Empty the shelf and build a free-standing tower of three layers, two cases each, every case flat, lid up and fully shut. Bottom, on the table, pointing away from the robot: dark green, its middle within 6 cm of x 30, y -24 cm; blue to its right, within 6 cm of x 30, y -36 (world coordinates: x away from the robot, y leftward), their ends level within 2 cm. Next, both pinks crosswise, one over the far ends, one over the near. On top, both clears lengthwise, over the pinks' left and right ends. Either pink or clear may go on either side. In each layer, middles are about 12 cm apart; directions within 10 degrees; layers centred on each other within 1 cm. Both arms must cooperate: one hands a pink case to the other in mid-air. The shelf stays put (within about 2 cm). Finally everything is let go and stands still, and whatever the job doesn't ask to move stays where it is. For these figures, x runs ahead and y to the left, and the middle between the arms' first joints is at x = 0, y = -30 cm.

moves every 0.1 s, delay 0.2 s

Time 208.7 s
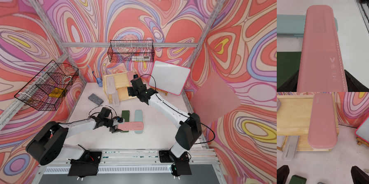C550 R493634371477559577596502527092 L469686314577564499501497400070

R494519531
R495507533 L495490501
R495495532503499502500 L490480501
R494489529504498502500 L480464502501499499500
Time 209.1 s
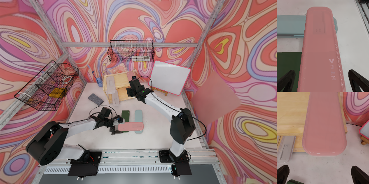C550 R491643377480563575597501526092 L469686314577564499501497400092

R493490526503498502500 L472452502
R496494518502498501500 L457457507499497497500
R499496511 L446469508496495495500
R501496506 L438481510494494494500
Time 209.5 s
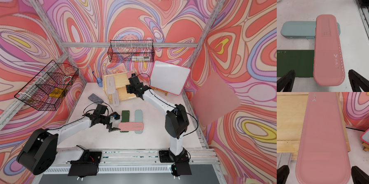C550 R489642385479561577597502525092 L463675318577563506505503400092

R501494505 L439484510495495492500
R502494505 L447483510496497491500
R502494505 L452482509498497490500
R502494505 L467484502499499491500
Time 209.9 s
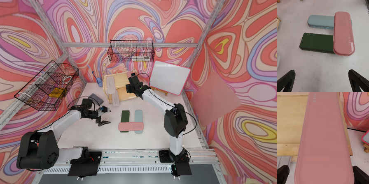C550 R488643386479561577597502525092 L439668330577561518520503402092

R502494505 L478485498499500491500
R502494505 L493488493498501492500
R502495505 L500491491497502493500
R500498503 L503493491496501494500
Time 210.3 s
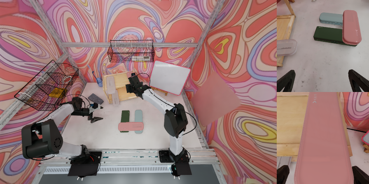C550 R489642386478561577597502526092 L428666334579558521523504403092

L503494492496500495500
L503494494497499495500
L503494494497499495500
L503494494497499495500
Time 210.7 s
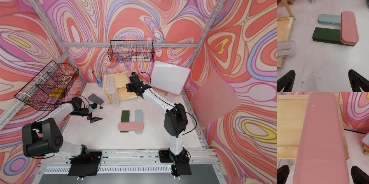C550 R489642387478560577597502526092 L428665333580557519521504402092

L503494494497499495500
L503494494497499495500
L503494494497499495500
L502495494497499496500
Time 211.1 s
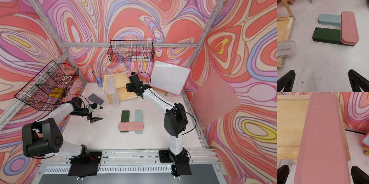C550 R488641387477560577596502527092 L428665333580556519521503402092

L501496495497500497500
L501497496
L501498498
hold
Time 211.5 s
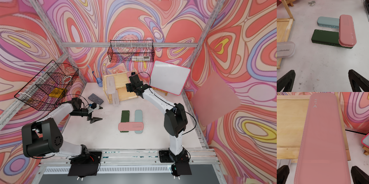C550 R489641387477560577596502527092 L429664332582554519522500402092

hold
hold
R501500499500500500460
R501500500500500500460
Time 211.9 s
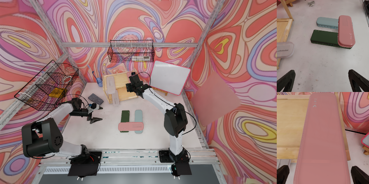C550 R489641387478560577596502527092 L429664332582554518522500402092

R501500500500500500460
R500500499500500500460
R500500499500500500460
R500500499500500500460
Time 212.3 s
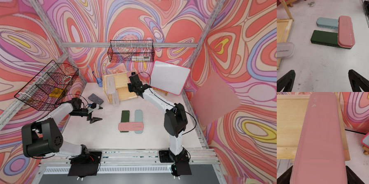C550 R489641387478560577596502527067 L429663332582554518522500402092

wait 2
R502487494
R503476489
R508458472
R512442456501499501490
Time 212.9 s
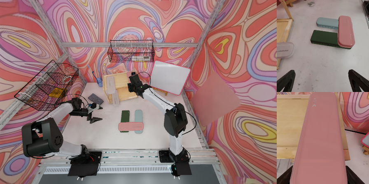C550 R489641387478561576596501527067 L429663332582554518522500402092

R518440446503488502490
R519443443505476503490
R516465449504466502490
R511487458501459500490
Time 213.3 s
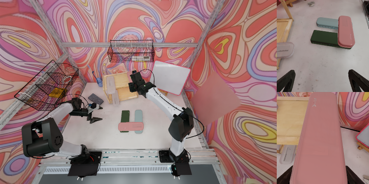C550 R493630377474562574595501532067 L429663332582554518522500402092

R506501464500456499490
R501505461500452499490
R499500456501450501490 L502497503500494500500
R499493452502449503490 L505493506500488500500
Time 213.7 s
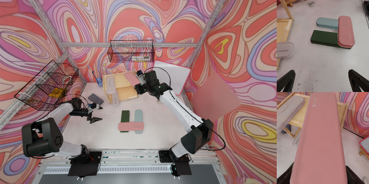C550 R500625366448562558576502565067 L429663332582554518522500402092

R500496450503449504490 L509486512500478501500
R500500449503448505490 L513479517500470501500
R499525453502451505490 L514476524500463502500
R500551455500454504490 L510477531498457502500
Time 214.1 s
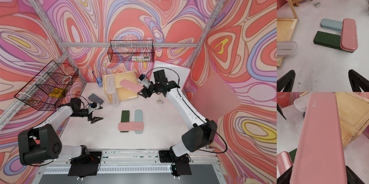C550 R503626358430562535546503589067 L431661332580554527533500405092

R499573462498466504490 L506478537497452501500
R497582469498476504490 L502477541498449501500
R496582479500486505490 L499475542499446500500
R494576491504491506490 L496473542500444500500
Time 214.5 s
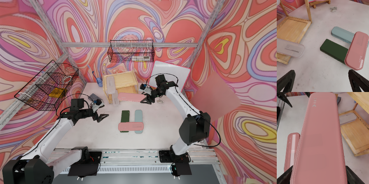C550 R505647347422563502507506600067 L440653336564558550562499422092

R494564499505495507490 L493468542503443500500
R493555502505497507490 L491460544506442500500
R493538503505497507490 L490459542507442500500
R494527501504498507490 L488462538506442500500
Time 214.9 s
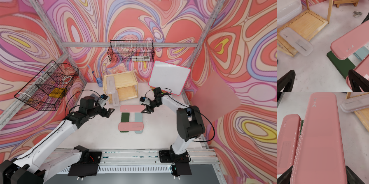C550 R505670344422563497502507600067 L446649342541564565585498448092

R495519499503498506490 L486465532506444500500
R496519496501498506490 L485467526506446500500
R496519494499498505490 L483473519507454500500
R497521492498498505490 L482478512507462501500
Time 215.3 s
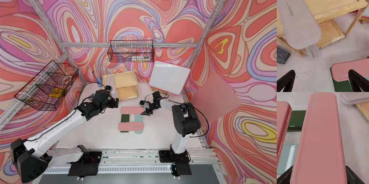C550 R505681346421561500501502600067 L451640352509565576599500488092

R497513491497498504490 L479485505507473501500
R497506490497498504490 L481487503507482501500
R497500490497498504490 L484489502507488501500
R498499490497498504490 L489488503508491501500
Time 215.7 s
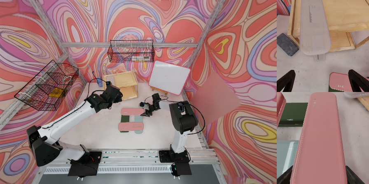C550 R504687346421561500501500600067 L450637355486565574598501518092

R498499489496498504490 L491486505508492501500
R498499488496498504490 L492486505508493501500
R498499488496499504490 L492486505508493501500
R498499488496499504490 L493486506508493501500
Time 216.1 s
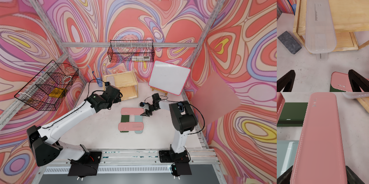C550 R504687347421561501500499600067 L449637355484566574598501520092

R498500488495499504490 L493486506508494501500
R498499488495499504490 L494486506508494500500
R498499488495499504490 L494487506508494501500
R498499488495499504490 L494487506508494501500
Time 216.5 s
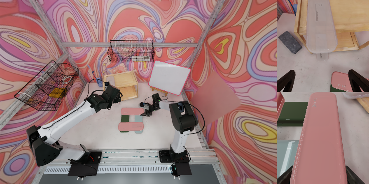C550 R504687347421561501500499600067 L448637355484566573598501521092

R498499488494499504490 L494487506508494501500
R498499487494499504490 L494487506508494501500
R498499487494499504490 L494487506508494500500
R498499487494499504490 L495488506508495500500
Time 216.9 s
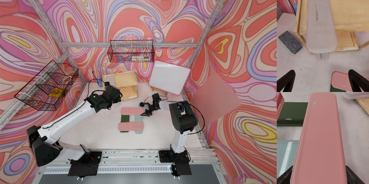C550 R504687347420561501500498600067 L448637355483566574598501521092

R498499487494499504490 L496489505507496500500
R498499487494499503490 L497490505506496500500
R499499489495499503490 L497491504506497500500
R499499492496499502490 L497491504505497500500
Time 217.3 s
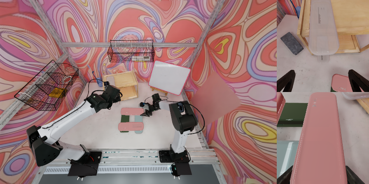C550 R504687346420560500500499600067 L447636355481564575597501523092

R499499494497499502490 L498492503505497500500
R500499494497500501490 L498492503505497500500
R500499495 L498492503505497500500
R500500495 L497492503505497500500
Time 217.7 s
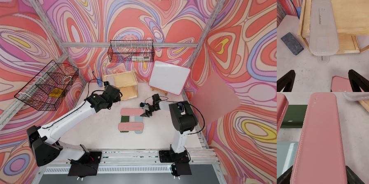C550 R504687345419558499499501600067 L447636355481563575597501524092

R500500494 L497492503505497500500
R500500494 L497493503504498500500
R500500495 L498493503504498500500
R500499495 L498492503504498500500
R500499495 L498492503504498500500
R500499495 L498492503505498500500
R500499495 L498493503504498500500
R500499495 L497493503504498500500
R500499495 L497493503504498500500
R500499496 L498493503504498500500
R500498497 L498493503504498500500
R500498498 L497493503504498500500
R500498499 L498493503504498500500
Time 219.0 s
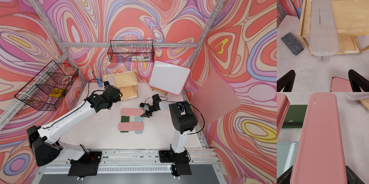C550 R504687345419558499499502600067 L447636355481563575597501524092

R500498499 L498493503504498500500
R500498500 L497493503504498500500
R500498500 L497493503504498500500
R500498500500500500527 L497499513504497500500
R500498500500500500527 L498505523505497500500
R500498500500500500523 L498509532505497500500
L495510538504497500500
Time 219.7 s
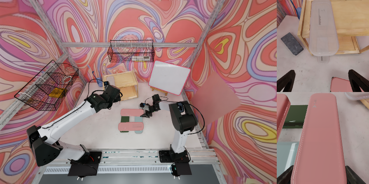C550 R504687344418558498499502600092 L448636357480563575597501525092

R506487500 L494506537504499500500
R512475500 L495500535504500500500
R526458499501501500500 L496495531505501499500
R536444499504501501500 L497493529505501499500
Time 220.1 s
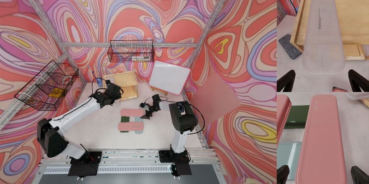C550 R505686343419558497500506600092 L445642367477563574596502528092

R552449488504505502500 L498494520504501499500
R564461475502508503500 L500494513504501500500
R568475466500509503500 L501494508503501500500
R566483462498508503500 L500494506503501500500
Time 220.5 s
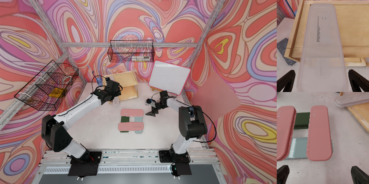C550 R521669344418556508510500600092 L444642372478562575596501528092

R548487467499504503500 L500495506503500500500
R533489471499501503500 L499495506503500500500
R513492478500497502500 L499495506503500500500
R502494484500496501500 L499495506503500500500
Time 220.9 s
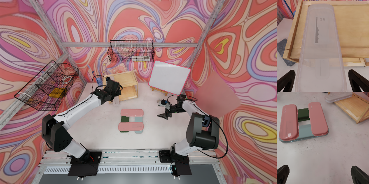C550 R542665337418554519524502597092 L445642372479562575596501527092

R497495490501496501500 L499495506503500500500
R498496493 L499495506503500500500
R498496495 L498495506503499500500
R498497495 L498496505503499500500
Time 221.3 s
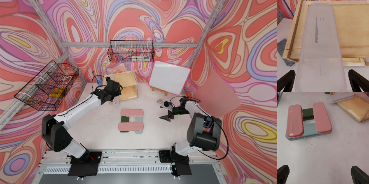C550 R543664334417553517521502598092 L445642373479562575596501526092

R499497496 L499497504
R499497496 L499498503
R499497496 L498499502
R499497496 L498499502
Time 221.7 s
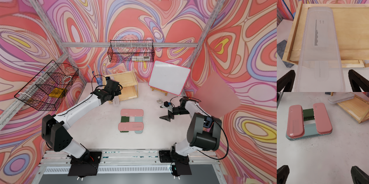C550 R543664334417553517521502598092 L445641373479561576596500526092

R499497496 L498499501
R499497496 L498499501
R499498498 L498499501
L498499501
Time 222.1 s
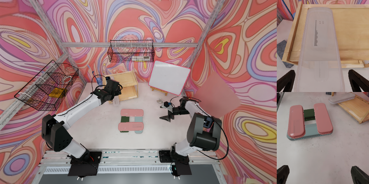C550 R542664334417553516520502598092 L445641374479561577596500526092

L498499501
L498499501
L498499501
L498499501
L498500501
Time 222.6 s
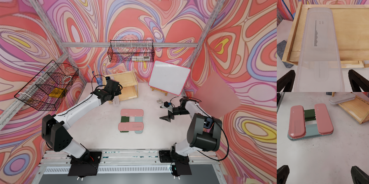C550 R542664333417553516520501598092 L445641374479561577596499526092

L498500501
L498500500
L498500500
L498500500
L498500500
L498500500
L498500500500499501460
L498501500500500501460
L499501500500500501460
L499501500500500500460
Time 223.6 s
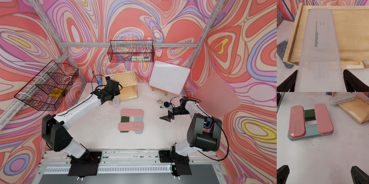C550 R542664333417553516520501598092 L445640374479560577596500527069

L499501500500500500460
L499501500500500500460
hold
hold
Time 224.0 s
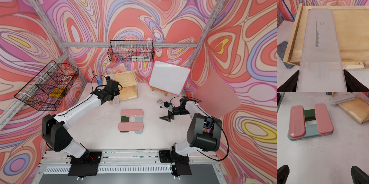C550 R542664333417553516520501598092 L445640374479560577596500527069

L501489495
L502477490
L509466469
L515458451
L531466434500502500490
L538472428501503500490
L542484431501503500490
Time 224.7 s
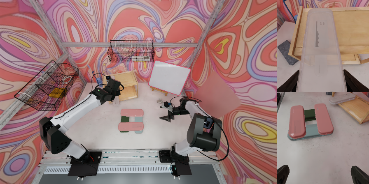C550 R542664333417553516520501598092 L452632364481560577597501523069

L544493434500503501490
L544495438500503501490
L546496441501502502490
L546504443501502503490
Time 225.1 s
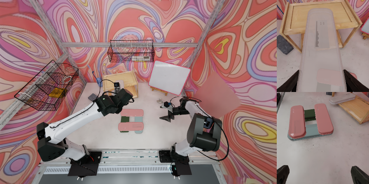C550 R542664333417553516520501598092 L472628342491560580599500511069

L544510443501502504490
L539522446501502504490
L536530450502502503490
L524549463502500503490
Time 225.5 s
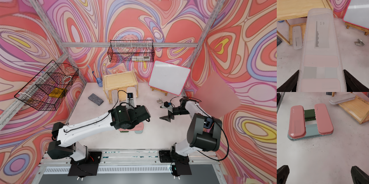C550 R542664333417553516520501598092 L493631324498560580600501502069

L515562475502499502490
L503574489502497501490
L500579498503497499490
L501571500503497497490
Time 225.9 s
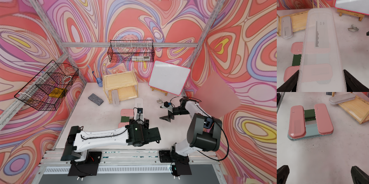C550 R542664333417553516520501598092 L500651313498561579600506498069

L504563501504498495490
L505545501504498495490
L504532501504499495490
L502522501503499496490
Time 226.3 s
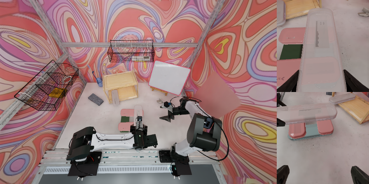C550 R542664333417553516520501598092 L500674312497561579600506499069

L499519500503499498490
L497513500503499501490
L495509500503499502490
L493504500502499503490
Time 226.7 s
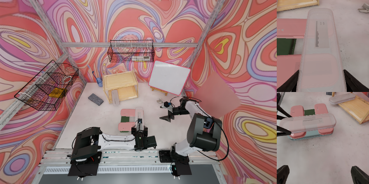C550 R542664333417553516520501598092 L502680313500561580600501499069

L492502499502499503490
L491502499502499504490
L491502499502499504490
L490502499502499504490
